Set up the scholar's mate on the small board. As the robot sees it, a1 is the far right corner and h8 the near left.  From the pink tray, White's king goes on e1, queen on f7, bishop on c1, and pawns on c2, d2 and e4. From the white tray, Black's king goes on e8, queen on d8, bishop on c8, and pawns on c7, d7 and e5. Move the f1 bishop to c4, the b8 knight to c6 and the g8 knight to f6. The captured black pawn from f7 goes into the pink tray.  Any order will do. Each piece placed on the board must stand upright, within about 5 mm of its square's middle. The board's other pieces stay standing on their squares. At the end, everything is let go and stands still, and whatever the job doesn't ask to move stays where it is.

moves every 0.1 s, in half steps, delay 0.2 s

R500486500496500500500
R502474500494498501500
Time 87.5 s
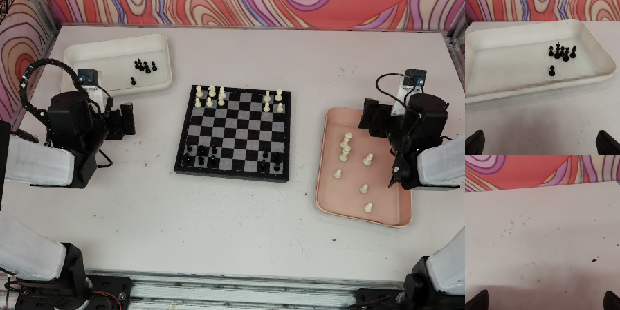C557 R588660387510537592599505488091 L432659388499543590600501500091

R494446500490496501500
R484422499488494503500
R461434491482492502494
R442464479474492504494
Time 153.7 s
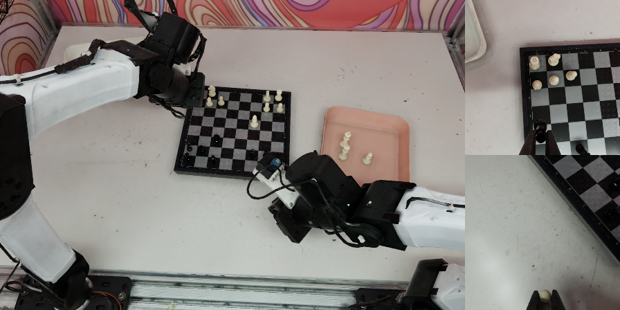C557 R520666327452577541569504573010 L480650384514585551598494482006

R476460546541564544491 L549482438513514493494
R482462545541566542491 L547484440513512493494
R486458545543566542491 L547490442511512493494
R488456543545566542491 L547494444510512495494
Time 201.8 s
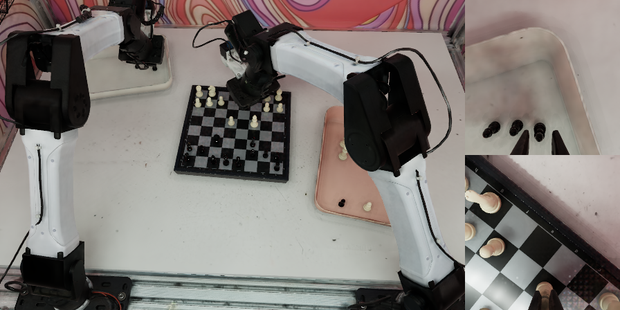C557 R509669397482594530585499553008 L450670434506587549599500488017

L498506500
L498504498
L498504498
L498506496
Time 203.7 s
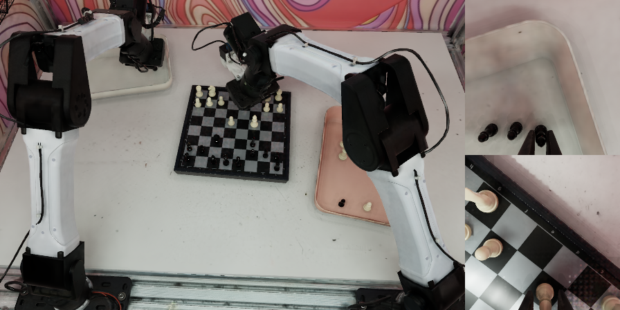C557 R509670397483594529585498553019 L450671434506587549599500488008

R500424500511500507500 L505430492508502499493
R506396499513502509500 L509404487512502497493
R510372499515504511500 L516380481516502495493
R534386483511508509500 L524368474517502493493
R557412469507512507500 L533372467515502493493
R580446454502514502500 L544400451509502493493
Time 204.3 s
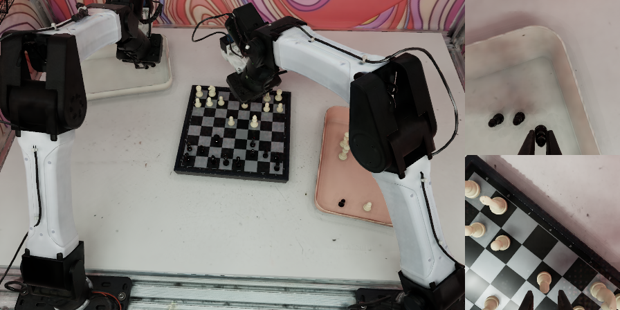C557 R509662397482593533585498553019 L450664432506586550599500488008

R586466453500516502500 L558428435504502494493
R587470463504518502500 L565452423502502494493
R585468465506518504500 L565462423502500494493
R581466465508518505500 L558462431506498495493
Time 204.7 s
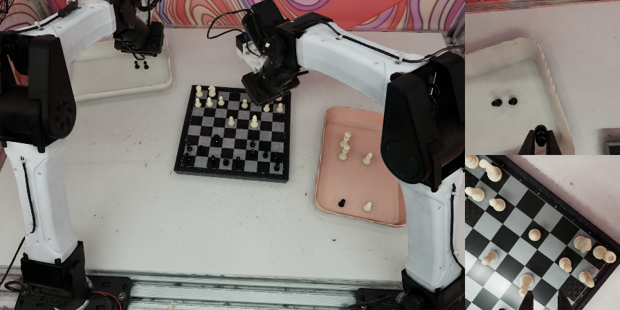C557 R519657388484594531587499549019 L455653425509585553599498485008

R579464466508516505500 L555456438510496495493
R579468466508516505500 L555452442513494493493
R579472464506516504500 L555450444515494493493
R582476461504516504506 L555452444515494493493
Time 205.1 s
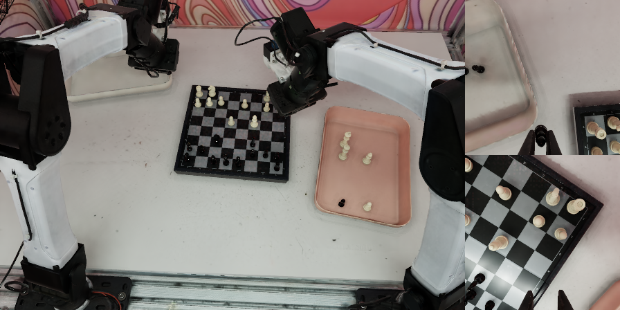C557 R532656380487594531590499543019 L464655412511587548598497483008

R582478459504516504506 L555456444515494493493
R580478456504516504500 L555458444515494493493
R580480454504516502500 L553460444515494491493
R578482454504514502500 L553460442513492491493
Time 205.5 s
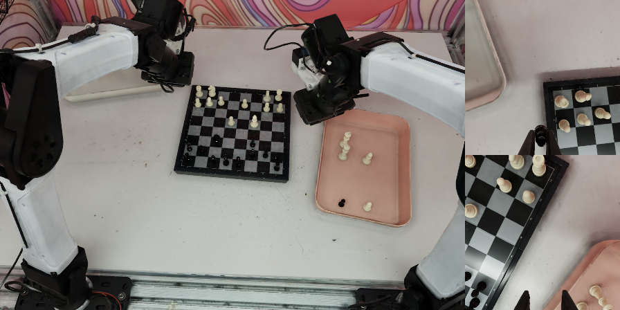C557 R544655373490595531594499535025 L473653401513586549598496482008

R578486452502514502500 L551460442513492491493
R568512457494512500500 L553462442513492491493
R555536462488510499500 L551464442513492491493
R535556471482506499500 L549466442513492491493
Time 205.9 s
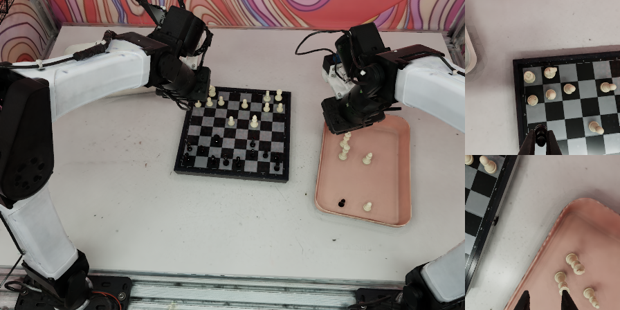C557 R556654367493594532597499526025 L482653390515586549598494480008

R520566478480506498500 L549466442511492491493
R509548489486502499500 L549466440511490491493
R505530490492502501500 L549468440511490491493
R505508492 L545472438509490493493
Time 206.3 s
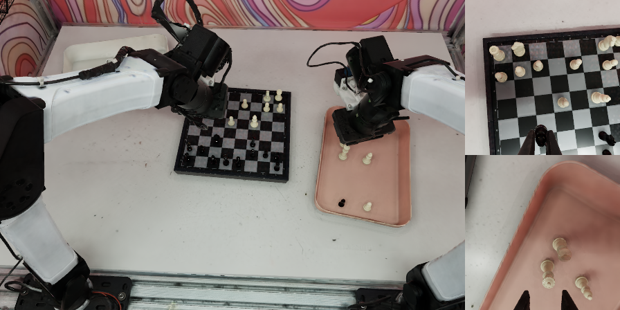C557 R562661363496597524597498522025 L491652379517585550598493479008

R504502494 L542474435509490493493
R505504492 L540476435508490495493
R505504492 L538480433506490495493
R505502492 L533496439504490496493
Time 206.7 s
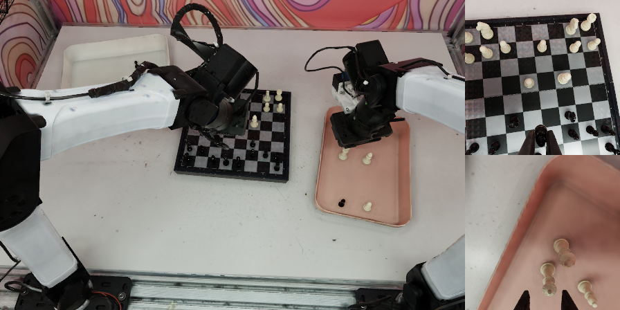C557 R562663363497597523597498522025 L501652369519584551597491478008

R502498496 L529510446502490500493
R500496498 L511510465502490502493
R500494500 L504526478501490506493
R500494500 L499538486499490510493
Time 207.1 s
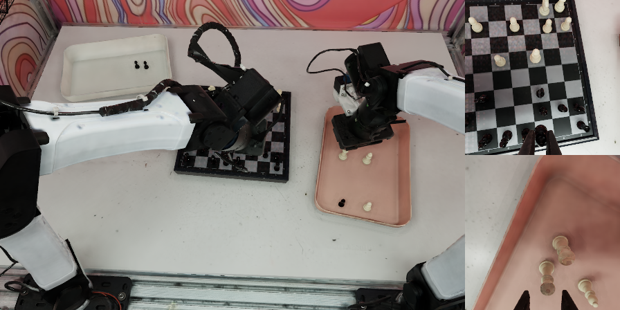C557 R562664362496598522598499521025 L509652359521584551597489478008

R500494500 L499544488499492512493
R500496500 L501536488499494510493
L499526492501494508493
L498516496501496506493
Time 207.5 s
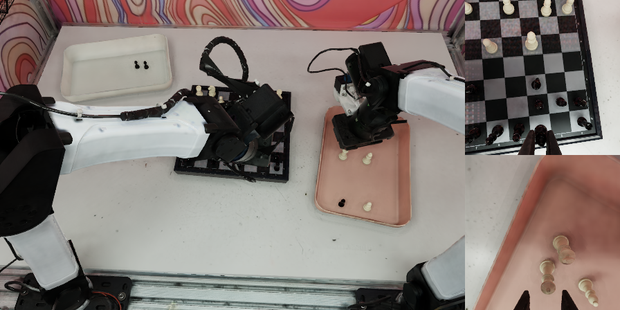C557 R562664362496597522598500521025 L510658357517586549598493480008

L498516498501496506493
L500514498501496506493
L500512498503496506493
L502510498504496504493
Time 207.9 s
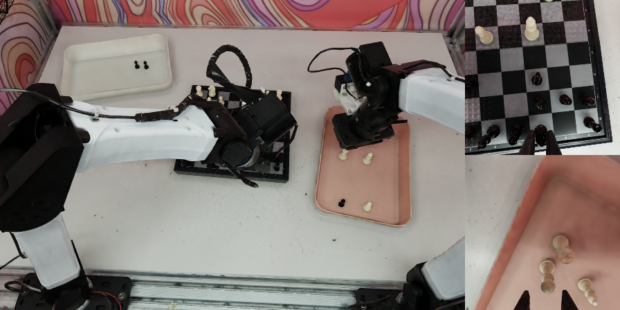C557 R562663362496597522598500521025 L510663356513587547598495481008

L504504500504496504493
L504498502506496502493
L504492502506496500493
L504486502506496499493
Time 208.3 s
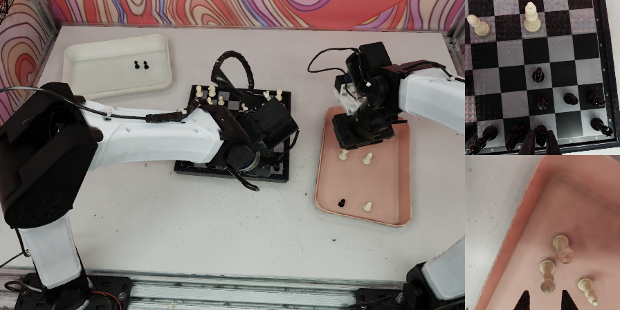C557 R562663362496597522598500521025 L510666355511588545598498481008

L504484502506496499493
L504484502506496499493
L504486502506498499493
L504488502
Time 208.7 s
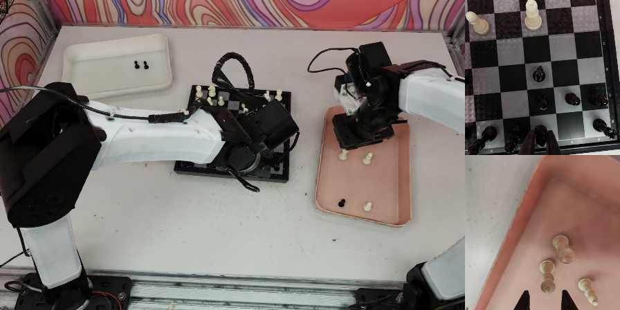C557 R562663362496597522598500521025 L510666355510588546598498481008

L502490502
L502490502
L502492502
L500494500
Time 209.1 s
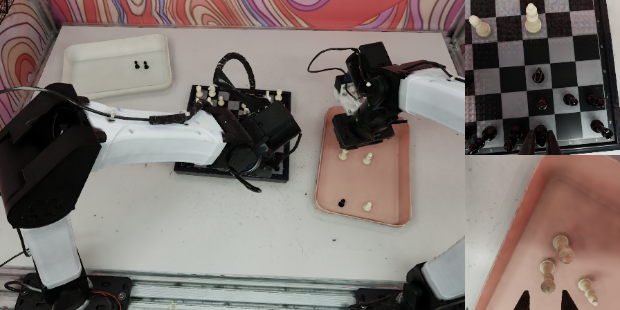C557 R562663362496597522598500521025 L510666355510587548598499482008

L500494500
L500494500
L500496500
L500496500
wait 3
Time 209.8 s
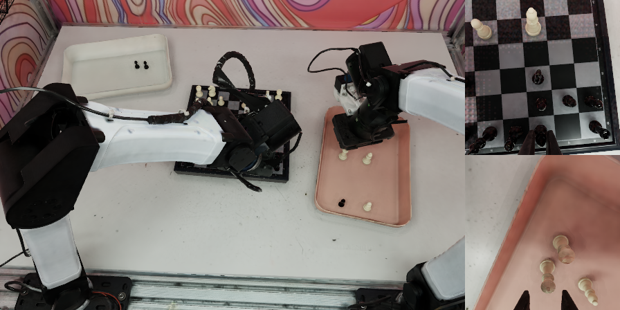C557 R562663362496597522598500521025 L510665356510587548598498482008

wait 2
R502510500496500500500 L502506498
R504518500 L502512496500500502493
R504518500494500498500 L502512496
R504526500492500497500 L502514498
R504530500492500497500 L502516498
R504530502492500497500 L500516500
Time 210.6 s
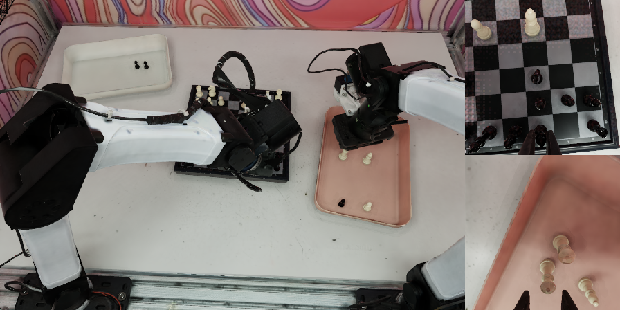C557 R562664362496598522598500521025 L511665355511587548598498482008

R504528502492500497500 L500518498498500504493
R504528502492500497500 L498520498
R504528502492500497500 L498520498
R504520502 L498518498
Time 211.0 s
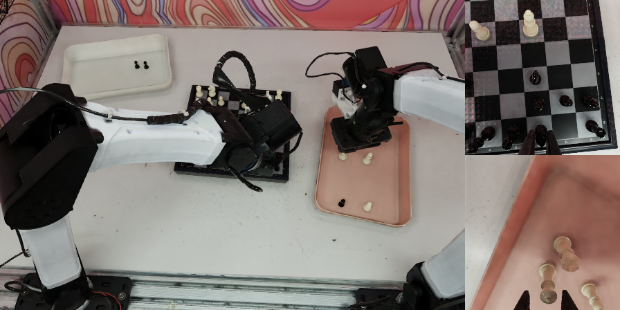C557 R562667362496598519598499521025 L511665356511587548598498482008

R504514504 L498518498
R504510504 L498518498
R504510504 L498518498
R504510502 L498516498
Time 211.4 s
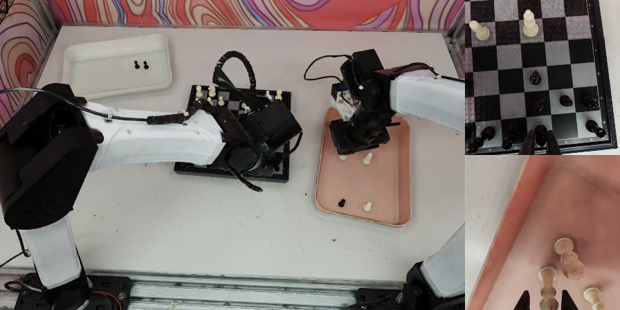C557 R562669362497599517598499521025 L511665356511587548598498482008

R504510502 L500512500
R502508502 L500504500
R502504502
hold
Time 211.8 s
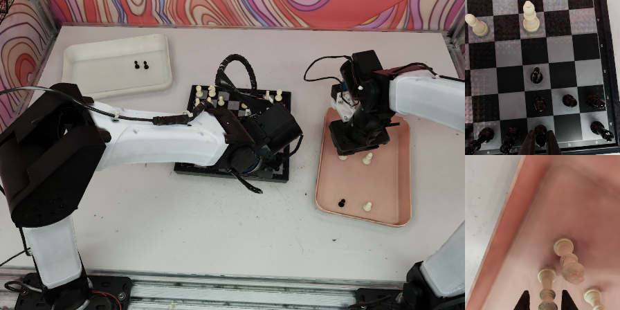C557 R563670362497599516598499521025 L511667355509588547598499482008

R500498504
R500498504
R500498504
R500498504
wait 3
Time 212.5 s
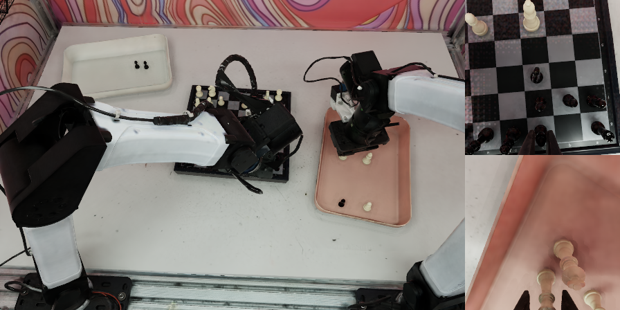C557 R563670362497599515598499521025 L511667355509588547598500482008

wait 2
L500500500500500500514
L500500500500500500510
L500500500500500500507
hold
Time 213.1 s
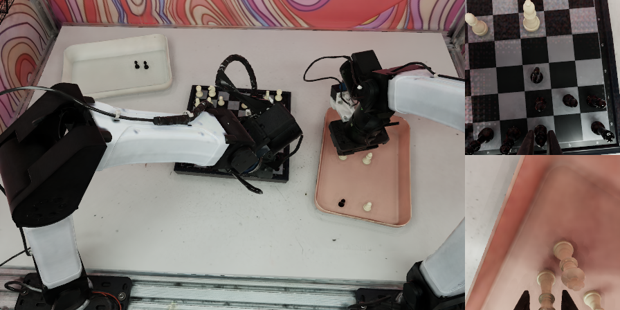C557 R563670362497599516598499521025 L511667355509588547598500482014

R500500498500500500483 L500488500502500498500
R500500498500500500483 L500476500504500496500
R500500498500500500491 L502456500507500491500
L500436500507500487500
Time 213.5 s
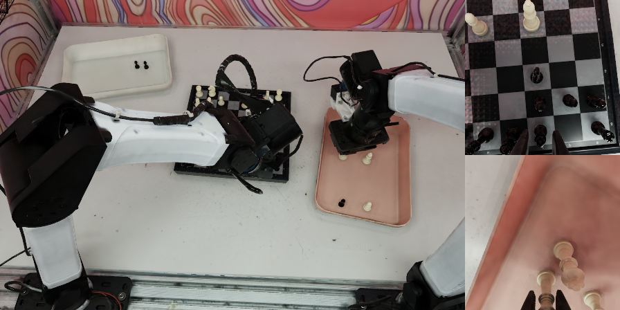C557 R563670362497599516598499521014 L511667355509588547598500482017

R500490498502500502500 L496414504509498485500
R500480498506500502500 L491406507507498489500
R500462496510500503504 L470434528504498494500
R500444496516500503500 L450460548
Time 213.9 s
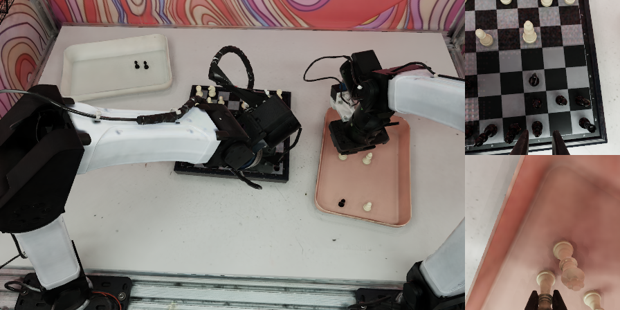C557 R563670362497599516598499521012 L511659356514585550598495482017

R500424494516500503500 L431484558502500504500
R501416488512500503500 L427496560500504504500
R475436488504496502500 L433500555500508504500
R447454490500492502500 L443496555502510502500
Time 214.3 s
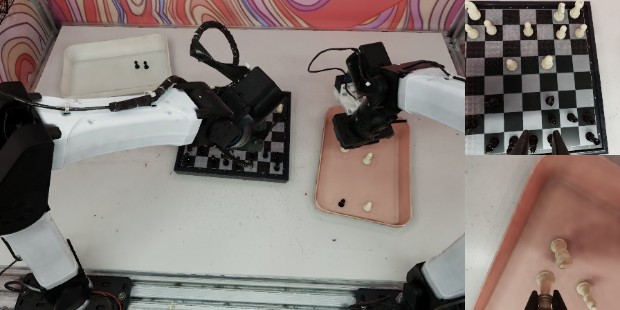C557 R563663363496597523598499521012 L505653364513584553599494485017

R425476488498492500500 L447490558504510500500
R411490485496492500500 L447490558504512498500
R415502489494496500500 L447490558504512498500
R418504493494498500500 L447490560504512498500
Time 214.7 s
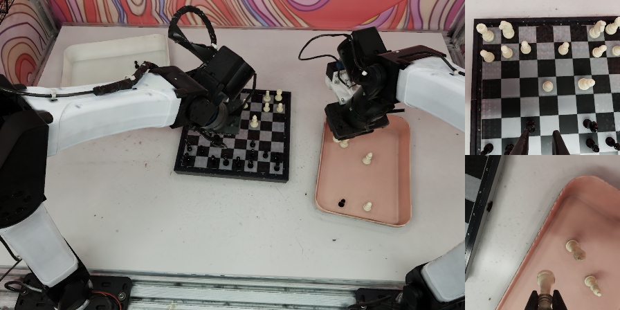C557 R555655363493596526596500527012 L494654374510584553599497486017

R418500495496498500500 L449488560504512498500
R416498495498498500500 L451490562504512498500
R416498495498498502500 L455490564504512498500
R418500495496498500500 L458490569506512497500
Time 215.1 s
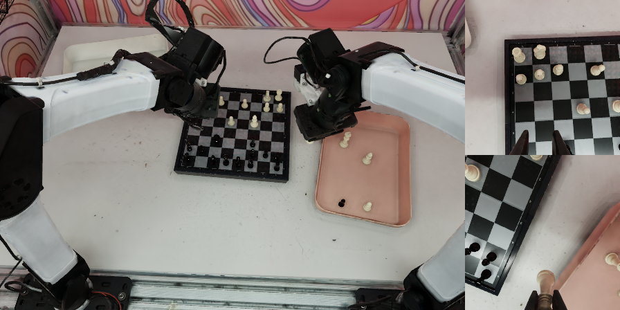C557 R541656363492597524595500532012 L483654384510584553599498485017

R418500495496498500500 L458492573506512499500
R416500493496498500500 L456492571504510498500
R416500491496496500500 L456492573504510498500
R418500491496496500500 L456490573506510499500
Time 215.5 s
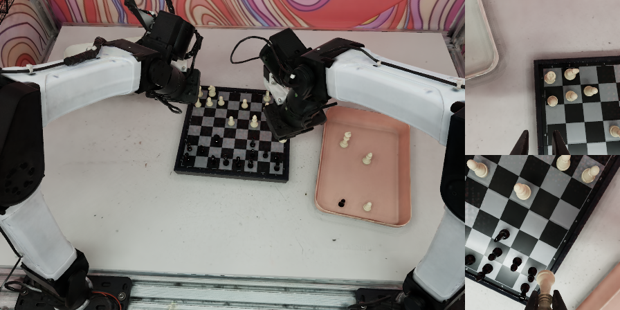C557 R526656364490597523593501536012 L474654394509584553599499485017

R418500491496496498500 L454494570504512498500
R419500489496496498500 L452494570504512498500
R419502489496496498500 L452494570504512498500
R421504487496496498500 L452494566504510500500
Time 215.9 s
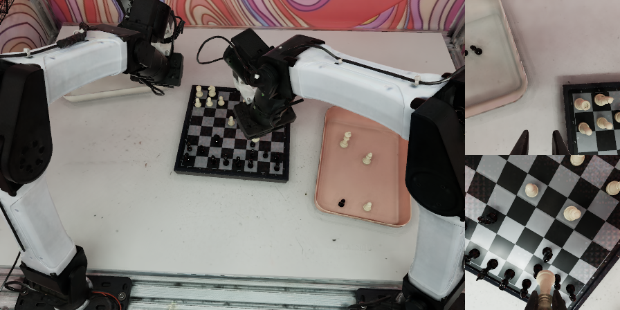C557 R512655365488597522591503540012 L465653405509584554599500485017

R425516488494496496500 L453498564502510500500
R427526488493496493500 L451502562502510500500
R447544488489496489500 L447506562500510500500
R465556487487498487500 L447510560500510500500
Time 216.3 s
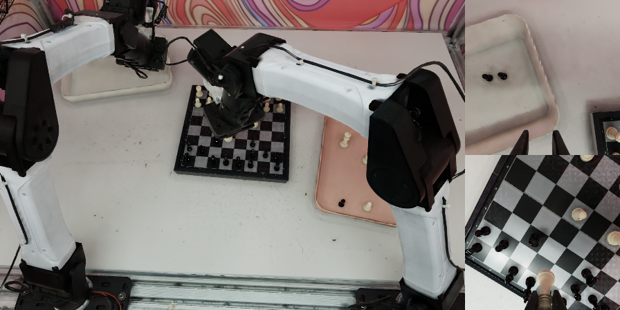C557 R498656366486597521590503544012 L456652416509582556599501484017

R489542483489500487500 L449516560498510500500
R499522484493502491500 L453522556496510500500
R499502484 L469518536496510500500
R497496488 L476524526494510500500
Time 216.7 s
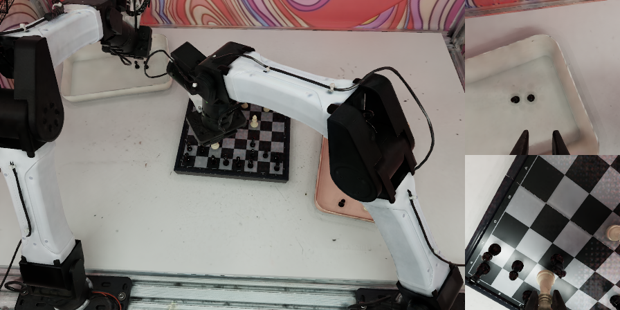C557 R492663366490598517589501546012 L447653426508582557599502484017

R495496488 L480526520494510500500
R497498488 L480526526496508498500
R497498490 L480526520496506498500
R499498494 L485526511494506498500
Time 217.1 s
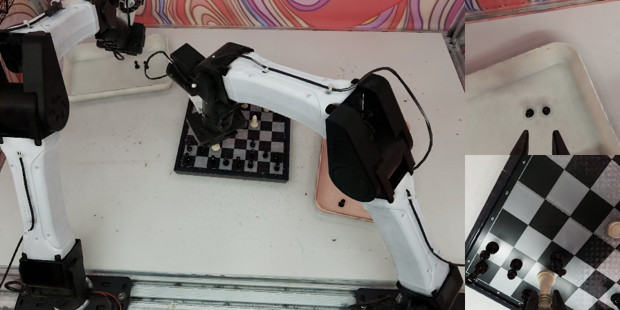C557 R492664366491598515589501546012 L442657433508583555598503482017

L491522509494506498500
L495520508496506498500
L496520506496504496500
L494522503496504496500
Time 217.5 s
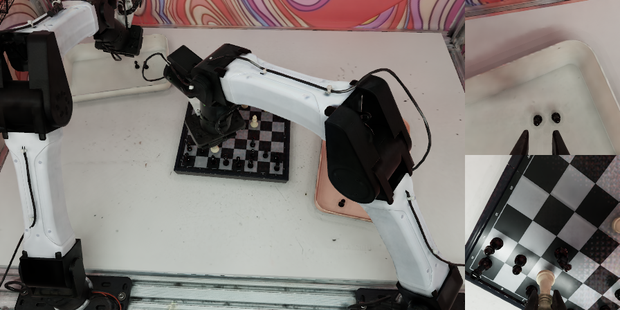C557 R492664364492599515589500545012 L439661435507585552598503481017

L494520505496504496500
L494516505496504496500
L496510506
L498506504
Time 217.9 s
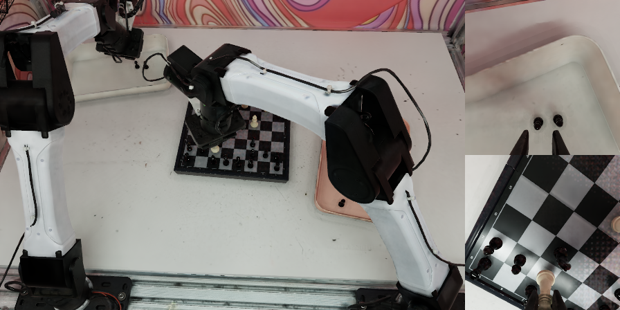C557 R492664364492599515589500545012 L439664435507586551598503481017

L498504502
L498504502
L498504502
L498504502
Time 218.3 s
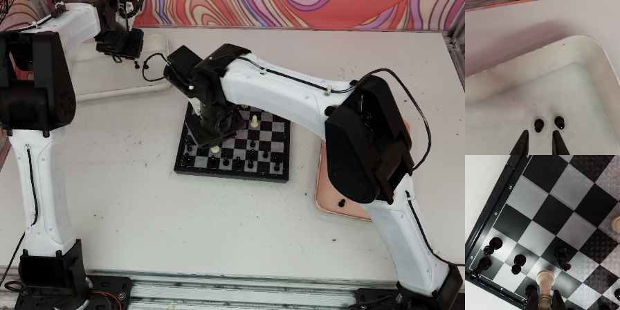C557 R492664364492599515589500545012 L439665436508586550598502481017

hold
hold
hold
hold
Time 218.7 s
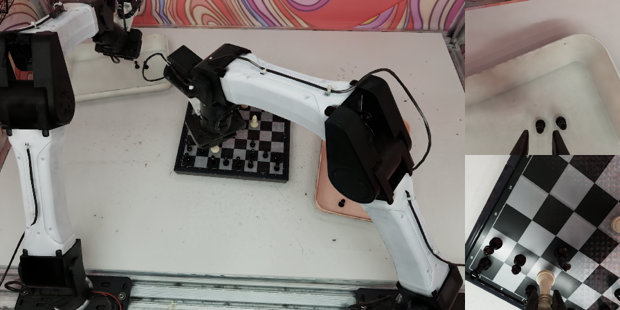C557 R492664364492599515589500545012 L438665436510586550598501479017

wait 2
R498504498 L498510500
R498510498 L496520500498500502500
R496510498 L496520500
R498512498 L496526500
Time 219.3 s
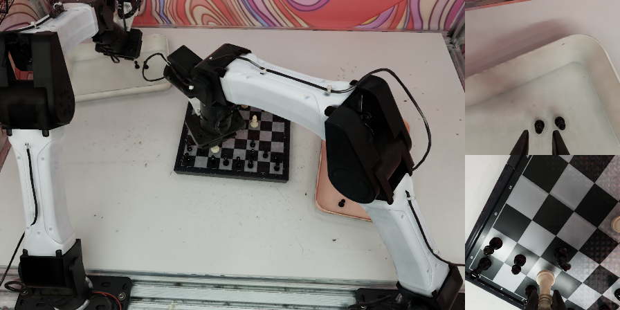C557 R492664364492599515589500545012 L438665436510586550598501479017

R498514496498500498500 L496522500498500502500
R498516496 L496522502
R500516496 L496524502
R500516496 L496520502
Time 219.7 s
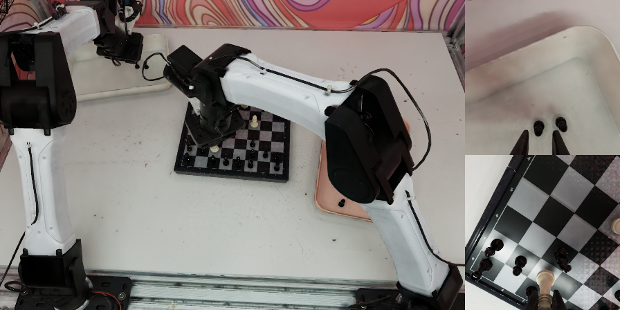C557 R492664365492598515589500545012 L438668435510587548598500478017

R500514496 L496518502500498500500
R500514496 L496520502
R500514496 L496520500
R500514496 L496516500
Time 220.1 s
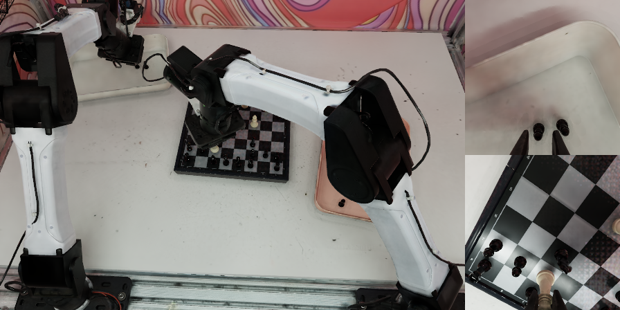C557 R492664365492598515589500545012 L438670436510588547598500478017

R500514496 L496510502
R500512496 L496508502
R500508496 L496508500
R500504498 L498510500
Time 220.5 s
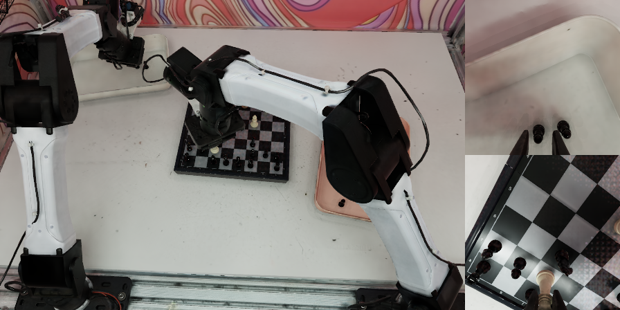C557 R492665364492599515589500545012 L438671436510588547598500478017

L498508498
L498504498
hold
hold
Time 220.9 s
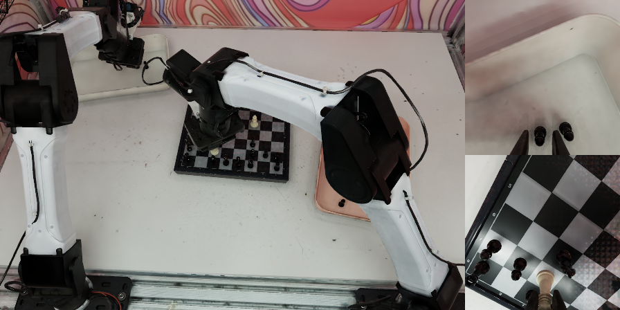C557 R492666364493599515589500545012 L438672436510588547598500479017

hold
hold
hold
R500500500500500500514 L500498500500500500483
R500502500500500500513 L500498500500500500483
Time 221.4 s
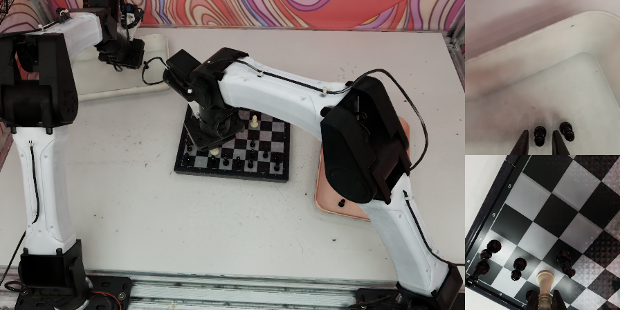C557 R492666364493599515589500545012 L438673436510588547598500479017

R500500500500500500508 L500498500500500500494
L500498500500500500494
R500486500502500502500 L500484500502502500494
R500474500504500504500 L500468500504506500494
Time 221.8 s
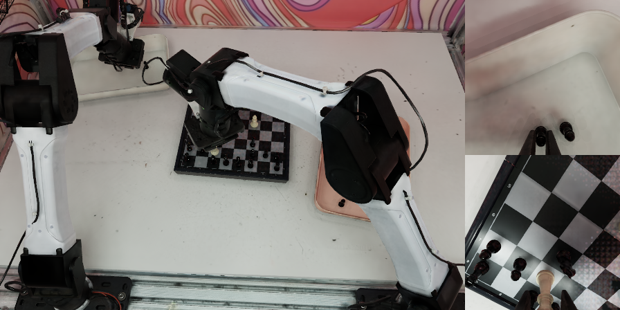C557 R492666364493599515589500545024 L438673436510588547598500479007

R500454500505500506500 L502446496506514500494
R500430500509500511500 L504424494510524501494
R500402502511500513500 L513396487514534501494
R500376500513500515500 L519370484518540501494
R526386502515504515500 L538362473518544499494
R552406502517508513500 L551370462516546499494
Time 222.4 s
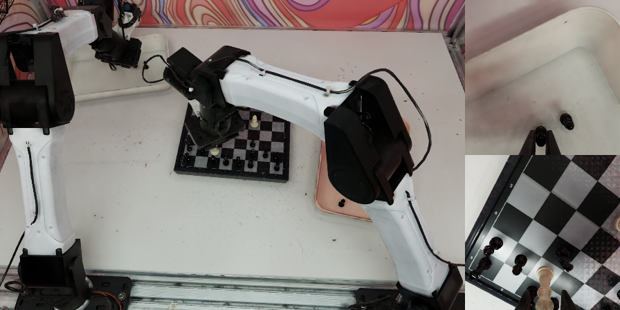C557 R492663364492598516589500545024 L437669434513587547596501471007

R552434500513508509500 L547406468510536499494
R559452509515510509500 L554434454506536500494
R565462517519512512500 L563456439504540500494
R583464513521514512500 L579464424502544502494
